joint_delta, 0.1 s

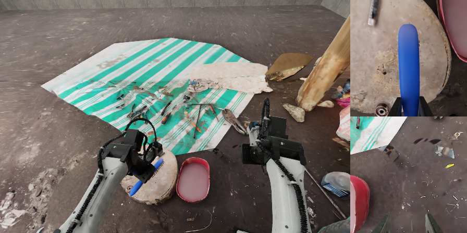R joints -21 69 74 -68 -6 -11, 264 -282 234, 45 -6 -89, -14 -99 -1, 40. L joints -13 78 68 -67 11 28, 257 110 166, 17 -24 -96, -67 -74 7, 20. Camera -41 4 813, 68 -3 -73, -7 -100 -3

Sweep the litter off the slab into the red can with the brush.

R500500500500500500499 L670586562486526584480
